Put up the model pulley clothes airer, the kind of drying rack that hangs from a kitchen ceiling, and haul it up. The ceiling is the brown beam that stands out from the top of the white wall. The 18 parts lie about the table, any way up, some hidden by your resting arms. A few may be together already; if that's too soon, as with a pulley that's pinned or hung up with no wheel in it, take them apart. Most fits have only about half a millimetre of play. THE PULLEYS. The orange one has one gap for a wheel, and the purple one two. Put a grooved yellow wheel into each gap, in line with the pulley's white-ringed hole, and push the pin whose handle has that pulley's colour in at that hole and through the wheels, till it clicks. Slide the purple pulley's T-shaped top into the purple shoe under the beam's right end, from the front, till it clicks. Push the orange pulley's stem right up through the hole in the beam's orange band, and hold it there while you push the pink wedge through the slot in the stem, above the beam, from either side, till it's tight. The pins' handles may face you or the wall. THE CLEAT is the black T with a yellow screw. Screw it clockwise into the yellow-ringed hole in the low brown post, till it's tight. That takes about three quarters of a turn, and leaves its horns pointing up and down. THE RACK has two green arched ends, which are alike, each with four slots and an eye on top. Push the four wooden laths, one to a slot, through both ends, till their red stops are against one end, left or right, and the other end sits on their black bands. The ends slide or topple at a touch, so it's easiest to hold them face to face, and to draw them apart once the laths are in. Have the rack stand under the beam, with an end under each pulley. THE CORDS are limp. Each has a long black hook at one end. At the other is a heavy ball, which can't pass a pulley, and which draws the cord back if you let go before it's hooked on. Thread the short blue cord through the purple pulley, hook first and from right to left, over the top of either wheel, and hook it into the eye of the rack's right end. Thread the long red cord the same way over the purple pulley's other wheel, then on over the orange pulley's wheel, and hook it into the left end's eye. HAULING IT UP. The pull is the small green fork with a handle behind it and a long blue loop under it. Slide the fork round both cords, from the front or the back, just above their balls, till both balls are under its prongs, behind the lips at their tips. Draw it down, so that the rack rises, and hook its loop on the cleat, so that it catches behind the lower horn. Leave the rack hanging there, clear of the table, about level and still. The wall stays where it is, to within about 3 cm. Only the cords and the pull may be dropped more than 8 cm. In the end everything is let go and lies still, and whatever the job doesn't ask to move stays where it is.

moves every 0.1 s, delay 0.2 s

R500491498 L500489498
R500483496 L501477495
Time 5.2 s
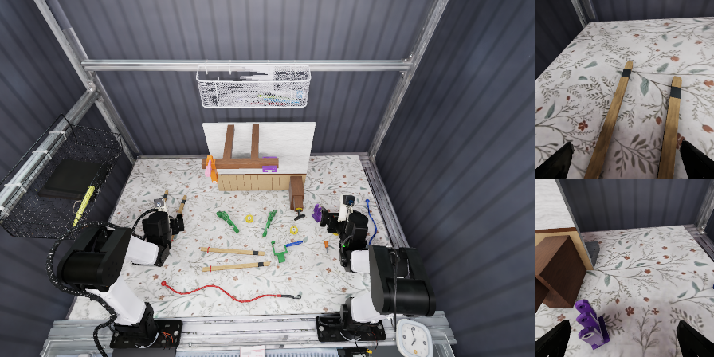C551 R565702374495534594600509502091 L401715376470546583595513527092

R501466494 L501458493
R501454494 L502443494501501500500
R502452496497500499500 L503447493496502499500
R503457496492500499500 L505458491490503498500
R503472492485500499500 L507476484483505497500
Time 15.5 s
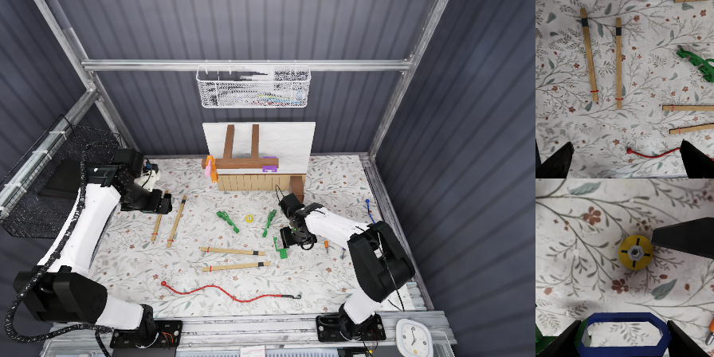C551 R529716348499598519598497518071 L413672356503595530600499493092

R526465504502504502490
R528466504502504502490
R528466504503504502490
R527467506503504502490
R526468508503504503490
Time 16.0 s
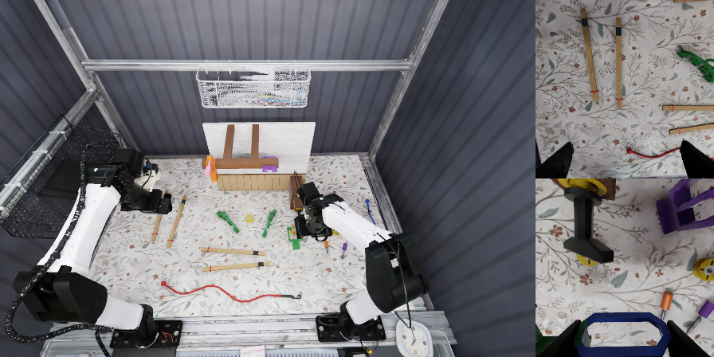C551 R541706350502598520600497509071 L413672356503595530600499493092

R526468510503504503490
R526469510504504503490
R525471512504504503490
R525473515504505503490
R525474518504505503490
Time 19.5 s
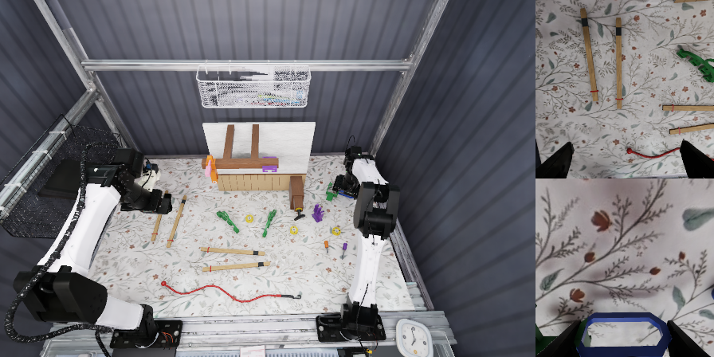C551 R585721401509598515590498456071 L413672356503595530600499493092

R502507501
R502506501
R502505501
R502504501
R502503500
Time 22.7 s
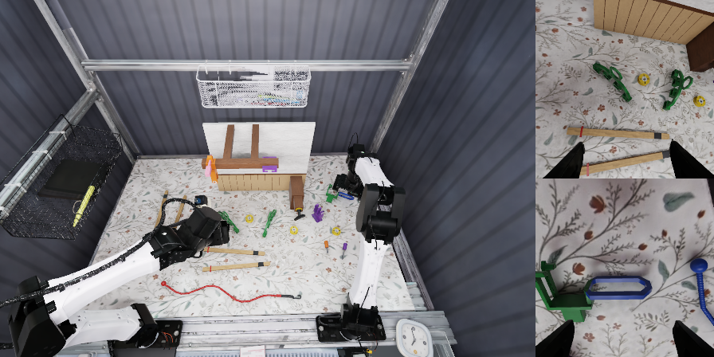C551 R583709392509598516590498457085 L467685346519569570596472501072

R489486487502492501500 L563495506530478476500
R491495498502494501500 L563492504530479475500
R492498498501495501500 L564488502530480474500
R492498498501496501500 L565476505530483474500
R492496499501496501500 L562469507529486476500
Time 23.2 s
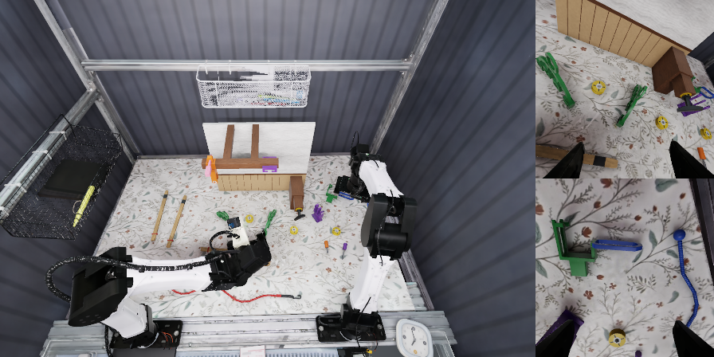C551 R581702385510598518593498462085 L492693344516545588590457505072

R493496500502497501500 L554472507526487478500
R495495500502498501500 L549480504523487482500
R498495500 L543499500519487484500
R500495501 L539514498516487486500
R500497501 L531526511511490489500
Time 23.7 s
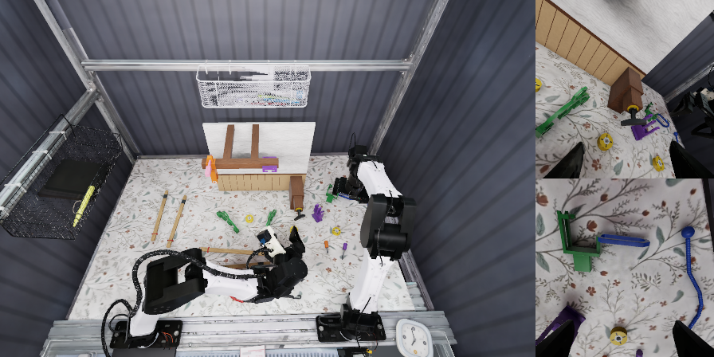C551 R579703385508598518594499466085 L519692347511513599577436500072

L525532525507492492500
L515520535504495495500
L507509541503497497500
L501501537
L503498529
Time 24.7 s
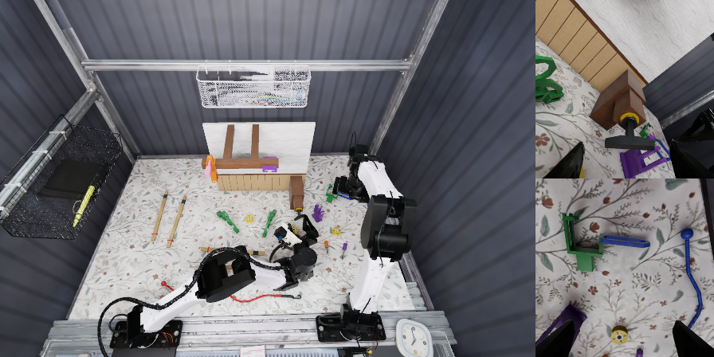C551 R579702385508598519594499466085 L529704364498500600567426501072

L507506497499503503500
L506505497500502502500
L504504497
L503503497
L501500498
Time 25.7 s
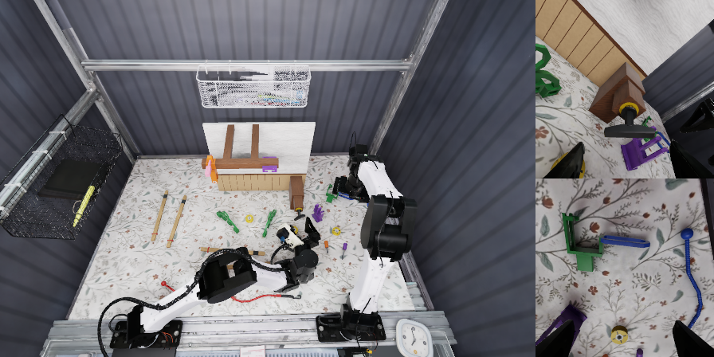C551 R579702385508598519594499466085 L531706363501500600570428499072

hold
hold
hold
hold
hold
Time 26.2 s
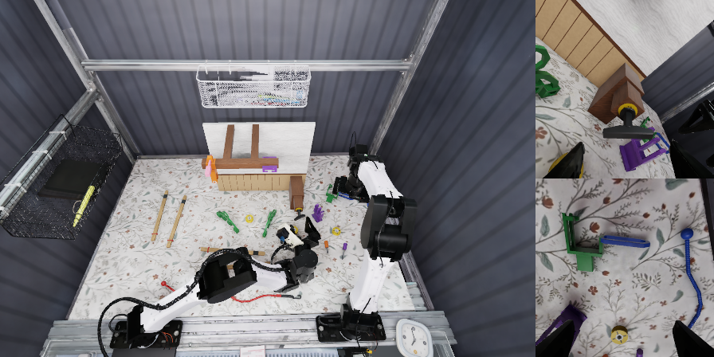C551 R579702385508598519594499466085 L531705363501500600569428499072

L501500505500500502500
L503500509500500503500
L503500508500500503500
L502502510499500503500
L500504511499500503500
L500504513499500503500
L499505515499500503500
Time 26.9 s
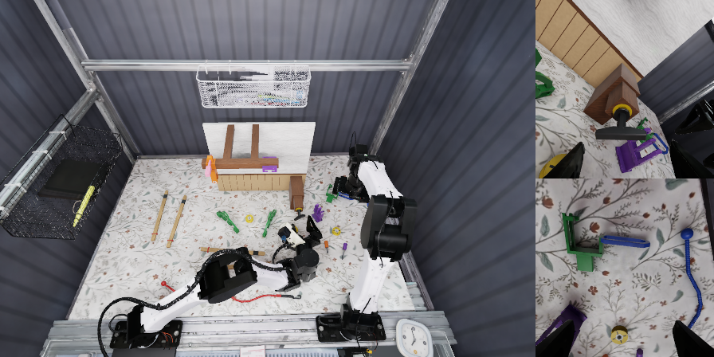C551 R579702385508598519594499466085 L533704364501499600569428499072

L499505514499500503500
L500505512499501503500
L500505510499501503500
L500505508499501503500
L500505507499501503500
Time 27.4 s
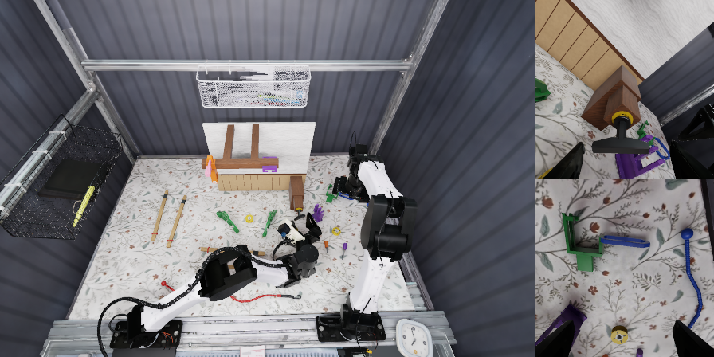C551 R579702385508598519594499466085 L533704367501499600569427499072

L500504506499500503460
L500504506499500503460
L500504506499500503460
L502502506499501502460
L502502505499501502460
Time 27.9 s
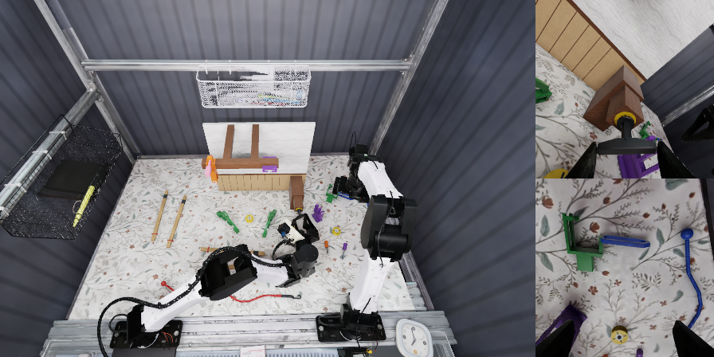C551 R579702385508598519594499466085 L532705368500499600569428500050

L502502505499501503460
L502502505
L502502505
L502502506
L502502505
L502502505
L502502505
L502502505
L502502505
L502502506499501516490
L502502505499501530490
L502502505499501543490
L502502505498501549490
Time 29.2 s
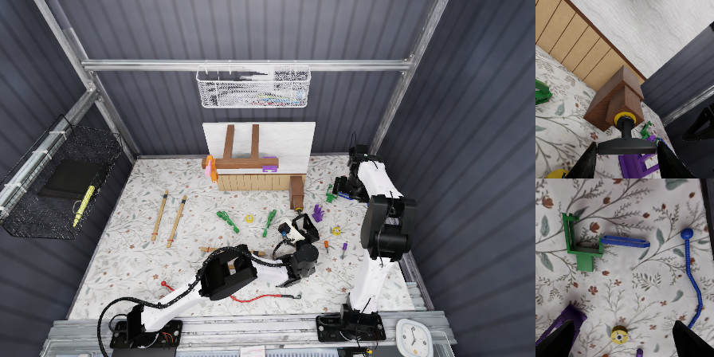C551 R579702385508598519594499466085 L532705368500499600575434500050

L502502507498501552490
L501502508498501552490
L501502508498501554490
L502502508498501557490
L502502508498501558490
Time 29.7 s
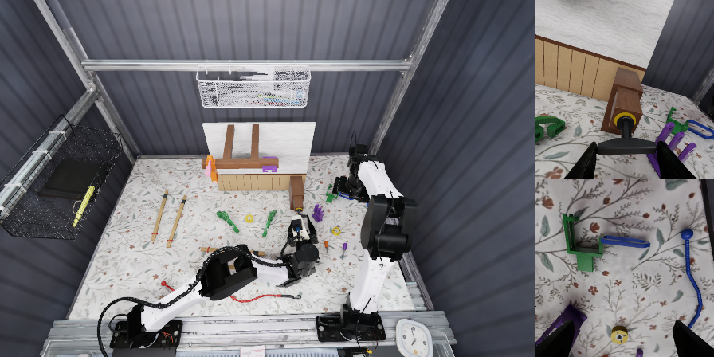C551 R579702385508598520594499466085 L532705368500500600598481500050

L501502508499501556490
L501502507499501556490
L500500500500500500490
L500500500500500500490
L500500501500500495490
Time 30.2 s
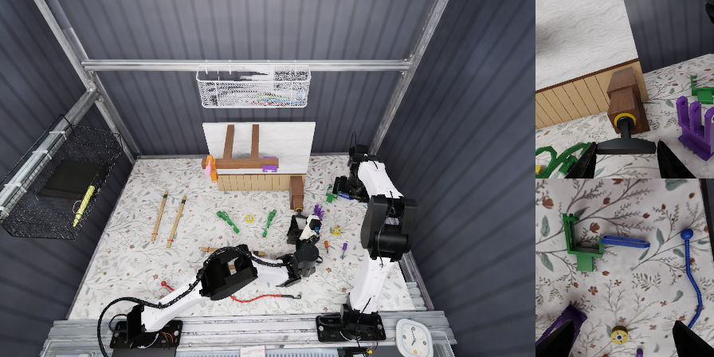C551 R579702385508598520594499466085 L532705368500500600595532500050

hold
hold
L500500501500500511490
L500500502500500524490
L500500504499499536490
L500500505499499541490
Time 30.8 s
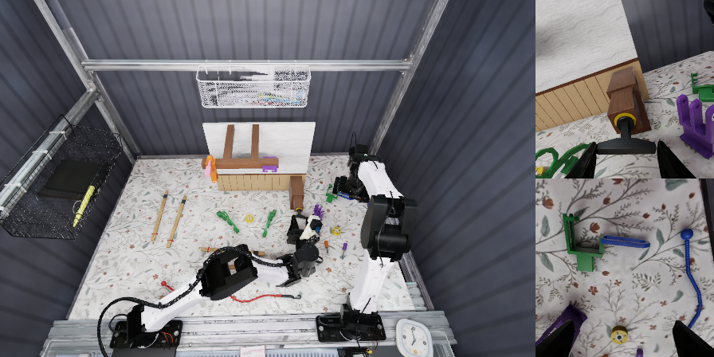C551 R579702385508598520594499466085 L532705368499500600592539500050

L500500506499499544490
L500499508499500546490
L500500500500500500490
L500500500500500500490
L500500501500500496490
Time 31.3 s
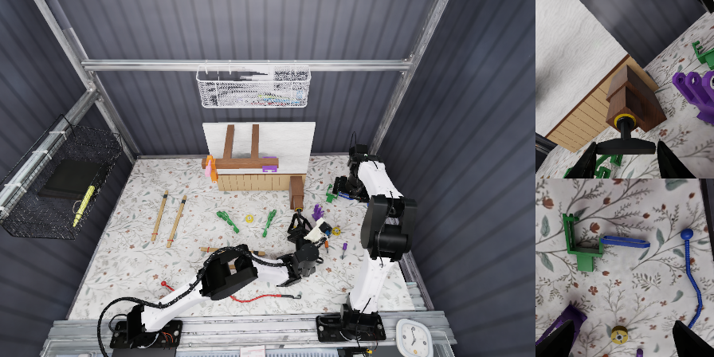C551 R579702385508598520594499466085 L532705368499500600569572501049

hold
hold
L500500501500500511490
L500500502499500524490
L500500504499500535490
L500500505499499541490
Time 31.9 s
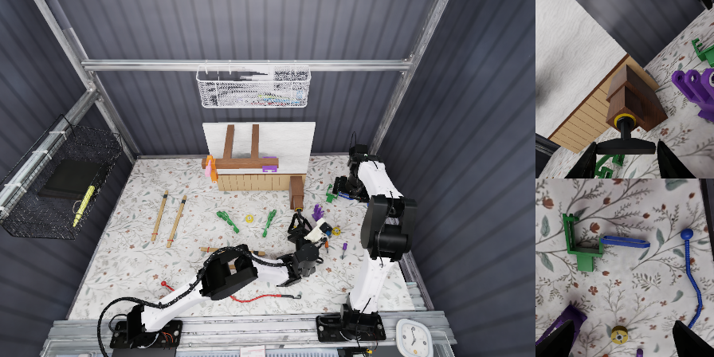C551 R579702385508598520594499466085 L532705368499500600568573501049

L500500507499499544490
L500499508499499545490
L500499508499500547490
L500499507499500549490
L500499507499500549490
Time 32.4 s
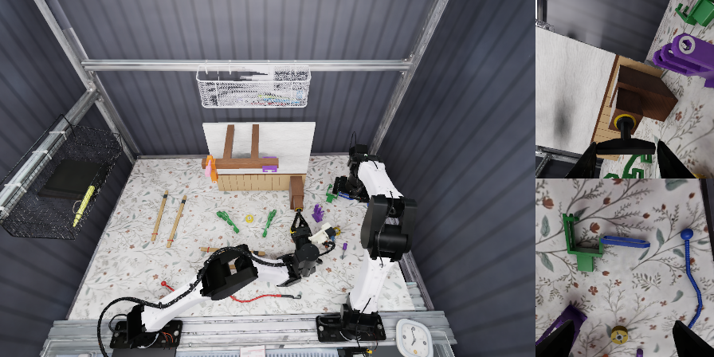C551 R579702385508598520594499466085 L532705368498500600522597500049

L500499507499500549490
L500499507499500536490
L500499507500501523490
L500500500500500500490
L500500500500500500490
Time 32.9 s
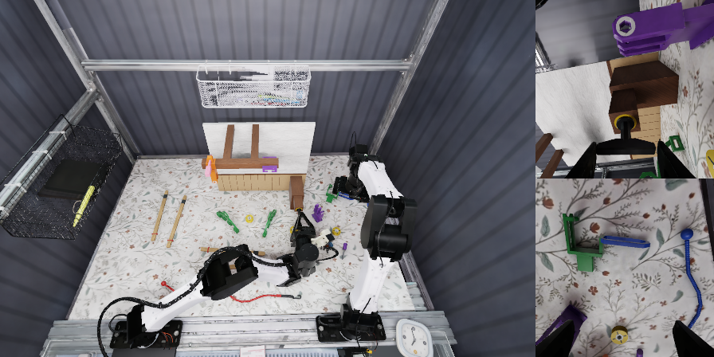C551 R579702385508598520594499466085 L532705369497500600483598500049

hold
hold
L500500501500500500523
L500500501500500500523
L500500501500500500521
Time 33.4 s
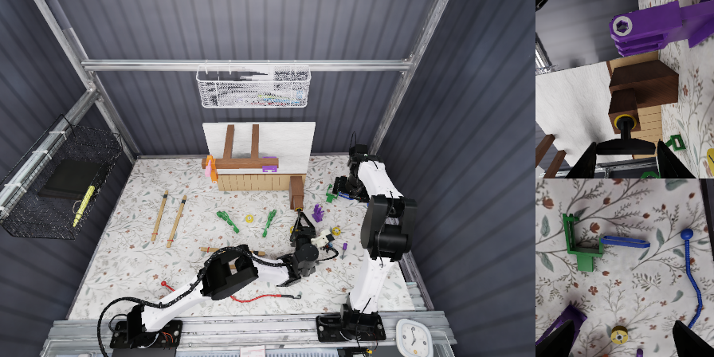C551 R579702385508598520594499466085 L532705369497500600481598500051

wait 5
L501500503500501501500
L502500505499503502500
L502501502499502502500
L501501497
L501499491
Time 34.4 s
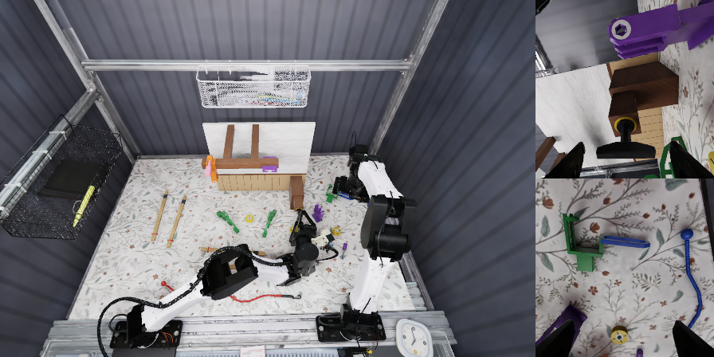C551 R579702385508598520594499466085 L532706369498500600480598500072

L501498486
L499499482
L499498476
L499489467500501499500
L498478461500500496500
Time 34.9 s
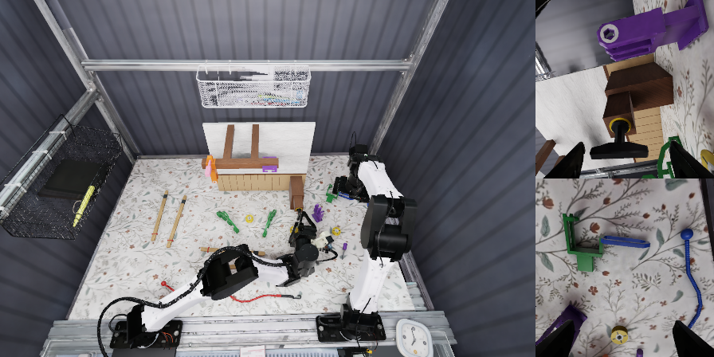C551 R579702385508598520594499466085 L533708367500501600476597499072

L489466468496505491469
L482456477492509485469
L469455488486511479484
L463459495481511473500
L457472498476512472500
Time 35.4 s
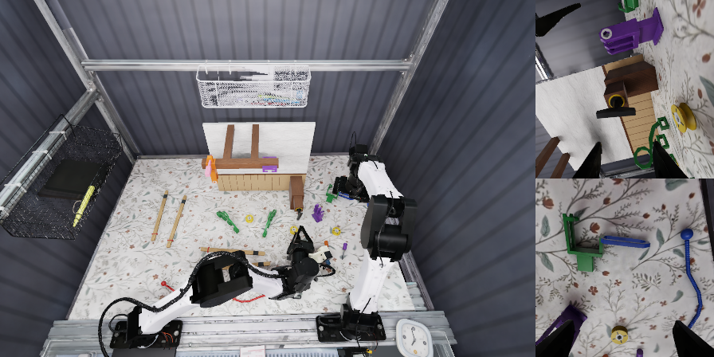C551 R579702385508598520594499466085 L528703355509509599479597493041

L454486498473514473500
L454490497471516473500
L456488496471519473500
L462482496472520472500
L466480494473520472500
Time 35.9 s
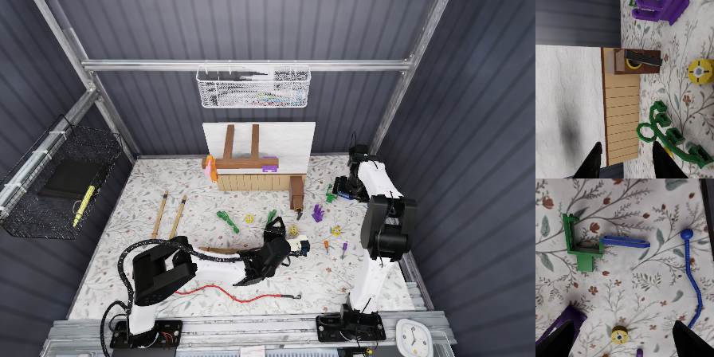C551 R579702385508598520594499466085 L508695358529534589504593463041

L470481491474521473500
L472484488475521475500
L473486486476522477500
L474485484477522477500
L475485483478522478500
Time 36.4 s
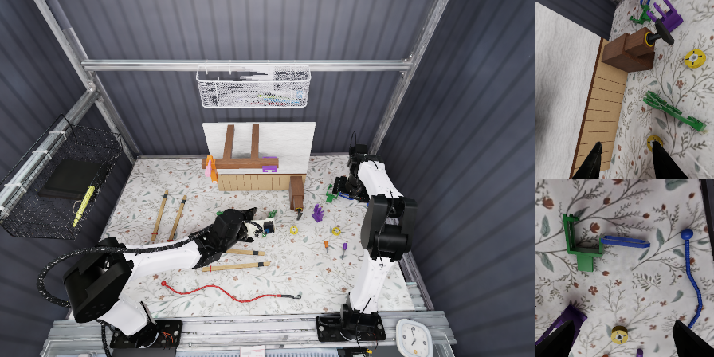C551 R579702385508598520594499466085 L490688362555546569522573435041

L475484481478522478500
L475483480478523478500
L475482479478523477500
L476480479479523478500
L478476480480524479500
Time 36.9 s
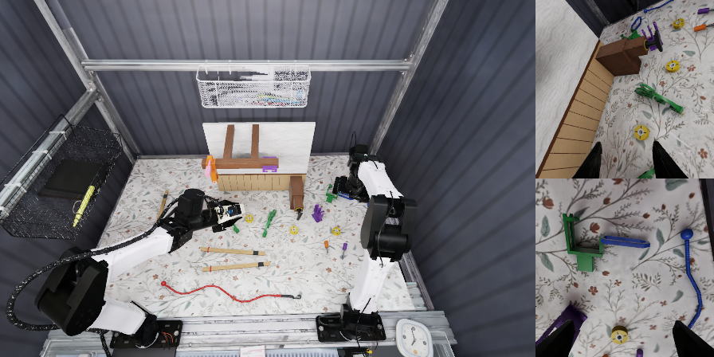C551 R579702385508598520594499466085 L475686363576546545524544414041

L483483479482525484500
L486494478482525489500
L488495476483523489500
L487490477483520488500
L485478481485515485500
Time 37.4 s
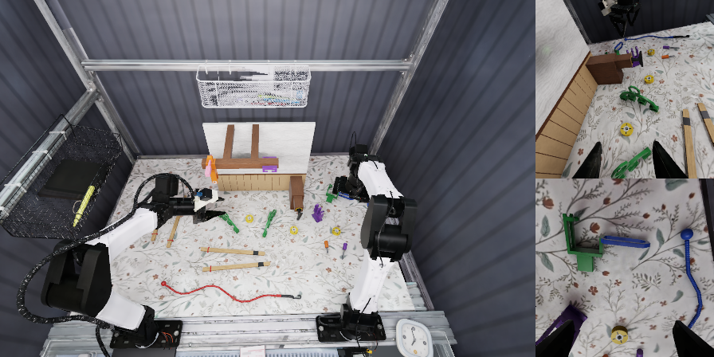C551 R579702385508598520594499466085 L465681364590539522514522403041

L485468485486512482500
L486455491487509481500
L487445497488506481500
L493438501490504485500
L497435502491503488500
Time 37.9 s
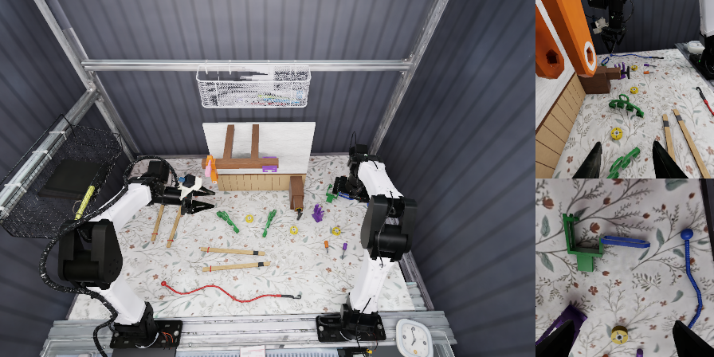C551 R579702385508598520594499466085 L457672366596528506503508400041

L502445499492503491500
L502457498491503493500
L502473495490502494500
L502480495490502494500
L502487492492501495500
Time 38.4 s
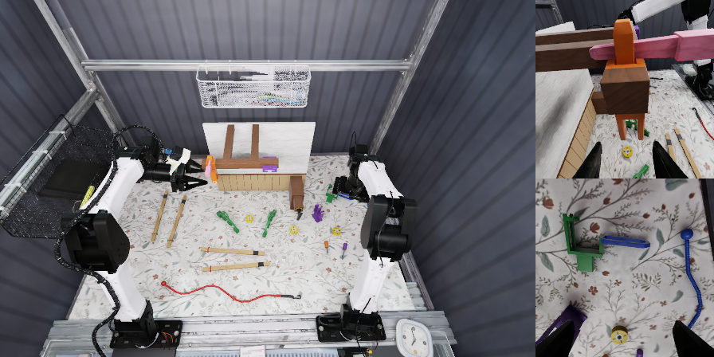C551 R579702385508598520594499466085 L456650373598521503501507400041

L502489492494501495500
L501492491495501495500
L501492491495501495500
L501492492495501495500
L502492493497501495500
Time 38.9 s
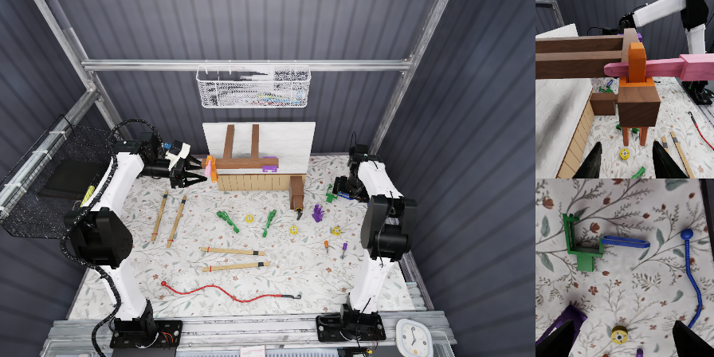C551 R579702385508598520594499466085 L456648373598521502501503400041

L501493495498501496500
L501496496499501497500
L500497497
hold
hold
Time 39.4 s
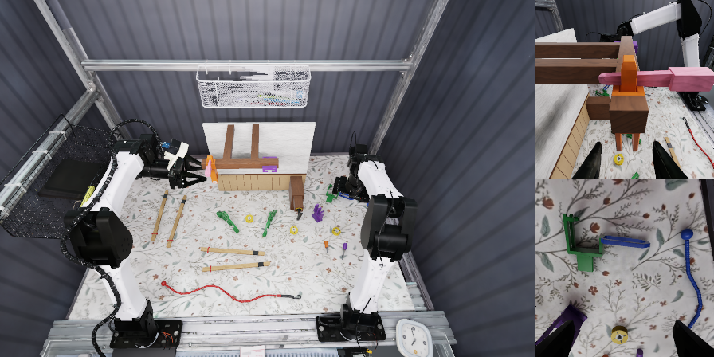C551 R579702385508598520594499466085 L456646371599517500500500400041

L500502501
L500503502
L500502502
L500502501
hold
hold
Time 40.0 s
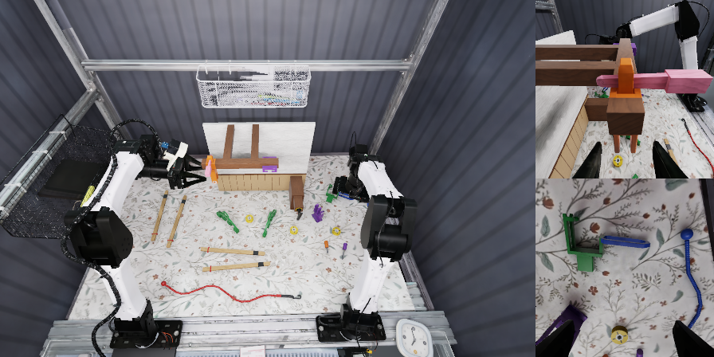C551 R579702385508598520594499466085 L456646371599516500500499400041

hold
L505501500
L510502500
L513502499
L514494496
L513488495504501500500
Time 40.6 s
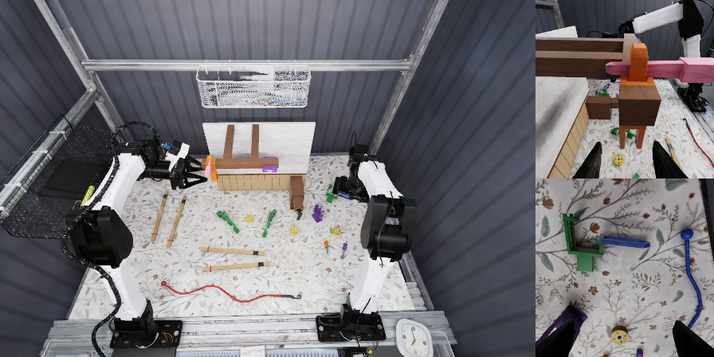C551 R579702385508598520594499466085 L457650373599516501501496400041

L512487495504500501500
L511490496504500501500
L510493495
L509492496503500501500
L509492496503500501500
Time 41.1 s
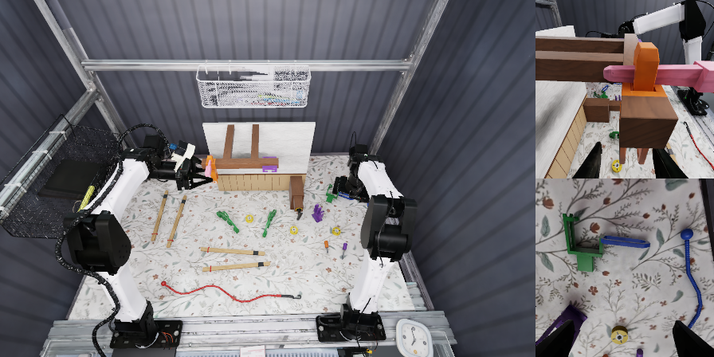C551 R579702385508598520594499466085 L461650373599515500500496400041

L507492495504500502500
L505492494504500502500
L504491494504499502500
L503491494504499502500
L503491494504499502500
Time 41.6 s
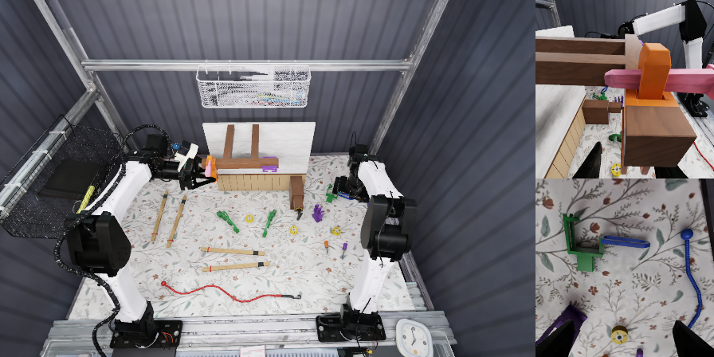C551 R579702385508598520594499466085 L462650373599515500500496400041

L503492494504499502500
L503494495503500502500
L502498497
L500501501
L499502501
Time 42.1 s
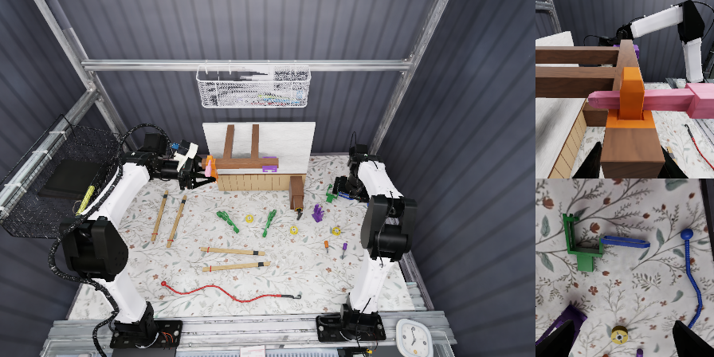C551 R579702385508598520594499466085 L463647371599515500500499400041

L500501501
hold
hold
hold
L500502501
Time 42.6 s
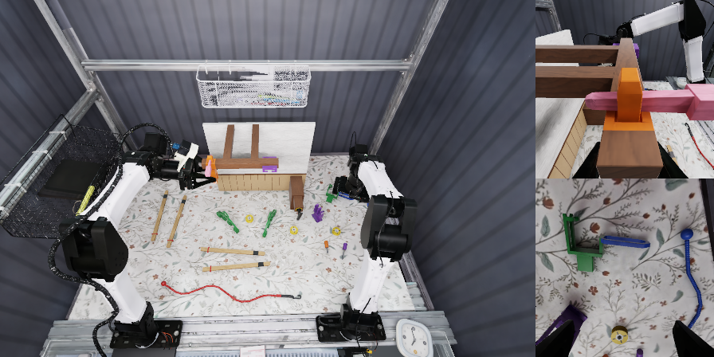C551 R579702385508598520594499466085 L463647371599516500501499400041

L500502501
L500502502
L500502502
L500503502
L500504501
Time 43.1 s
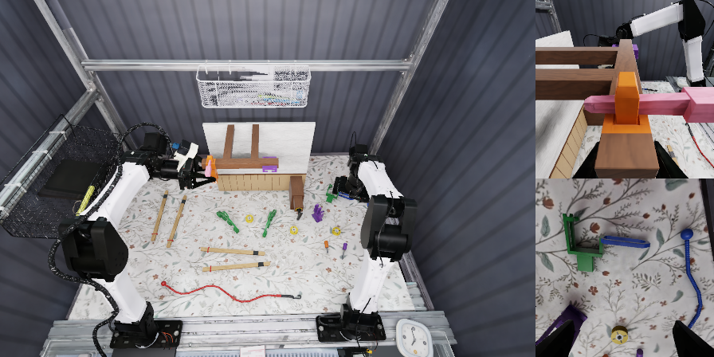C551 R579702385508598520594499466085 L463647371599516500500500400041

L500503501
hold
hold
L500501500500500500460
L500501499500500500460
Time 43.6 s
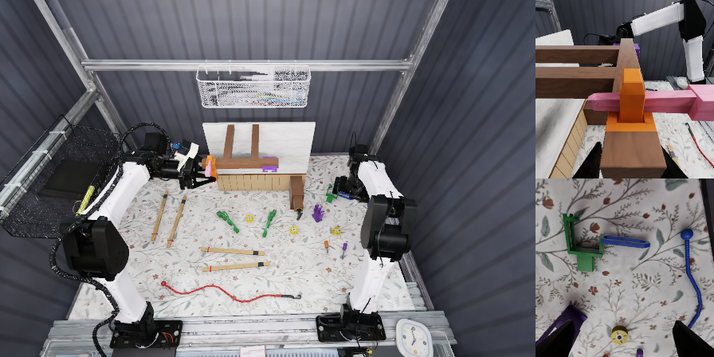C551 R579702385508598520594499466085 L463647372599516500500499400041

L500501500501500500476
L500500500501500500476
L500500500501500500476
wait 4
R493495497505495498460
R485489494509490496460
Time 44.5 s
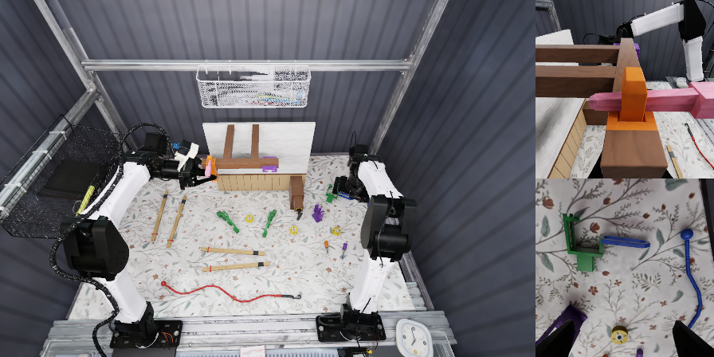C551 R579702385508598520594499466085 L463647372599516500500499400025

R472480488517482493464
R463470489524476491484
R460464491529472490492
R460462496532471489500
R461464498532471488500
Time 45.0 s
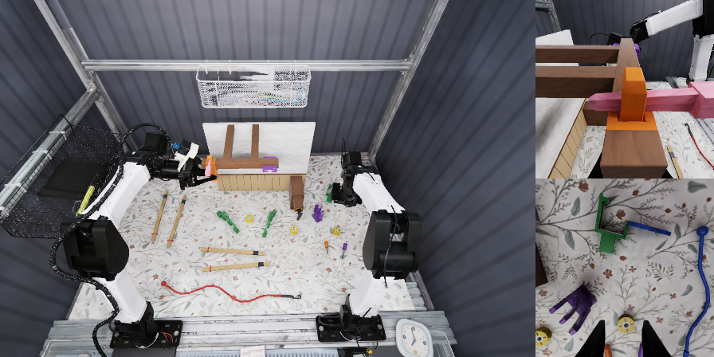C551 R569697378507594533599499483030 L463647372599516500500499400025

R460466498532471488500
R460464498533472488500
R459462497534472488500
R458460497534472488500
R457458496535472489500
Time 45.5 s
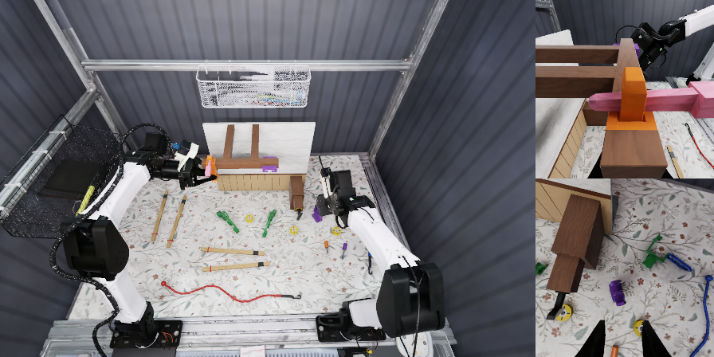C551 R552686371497576565597487520030 L463647372599516500500499400025

R457458495535472489500
R456457493535472490500
R455456492535471490500
R453455490535471491500
R452454488535470491500
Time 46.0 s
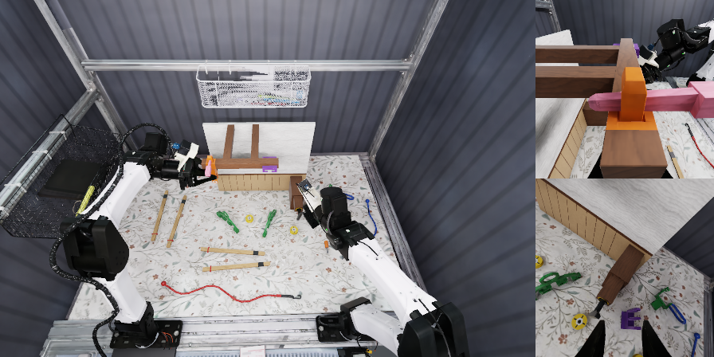C551 R534674364474549583578460548030 L463647372599516500500499400025

R450454486536470492500
R450453484536469492500
R450454482536469492500
R451453480536469493500
R450454478536469493500
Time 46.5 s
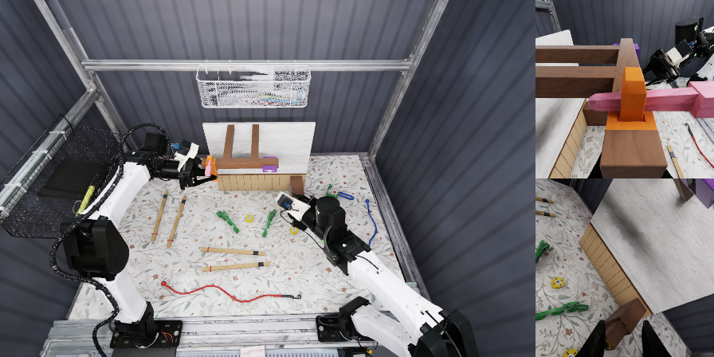C551 R516662359446525580551434555030 L463647372599516500500499400025

R450457477536468492500
R449456476536468492500
R449449477537468493500
R448444476537467494500
R450446477537467494500
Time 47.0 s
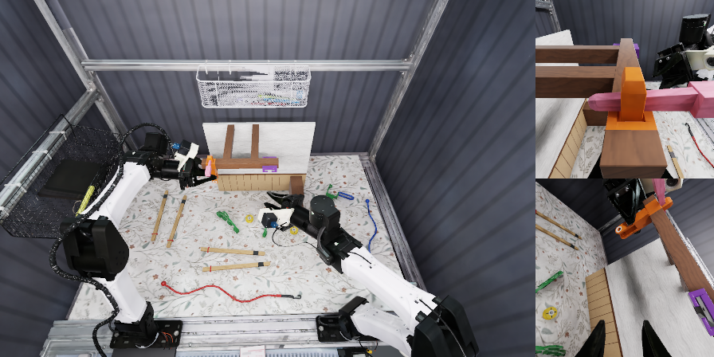C551 R497653352420510559521412544030 L463647372599516500500499400025

R451452478536467493500
R458463497532471494500
R465473516528474495500
R467487525519482497500
R468497525512489498500
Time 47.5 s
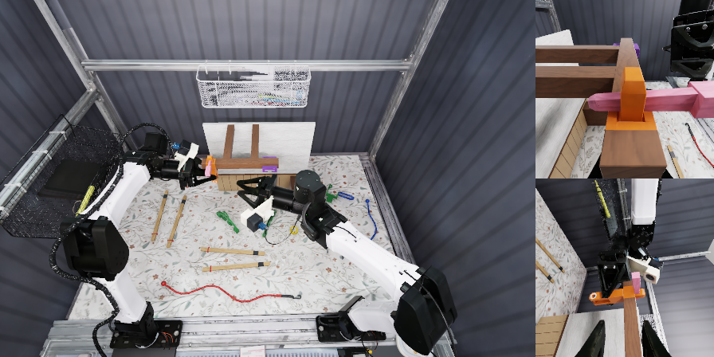C551 R479634351403501526502401511030 L463647372599516500500499400025

R470499512507493499500
R472496505505496501500
R481495500504498501500
R489496501
R496497503
